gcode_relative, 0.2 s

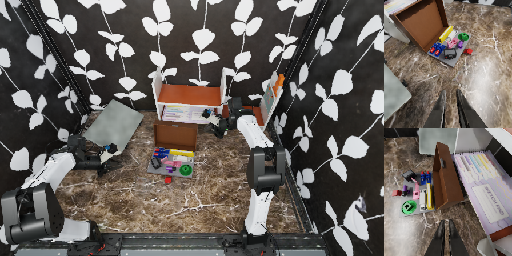R 455 -141 175, 27 71 -65, 95 -29 7, 8. L 289 243 133, 32 -71 -62, -92 -40 -2, 21. Camera -131 -64 882, 65 -1 -76, 0 -100 2

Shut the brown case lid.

T1 G91 G1 X20.5 Y7.5 Z7.1 A0.6 B-2.2 C-2.5 S0.0
T2 G91 G1 X-15.3 Y18.4 Z2.6 A-0.3 B0.3 C4.5 S20.0
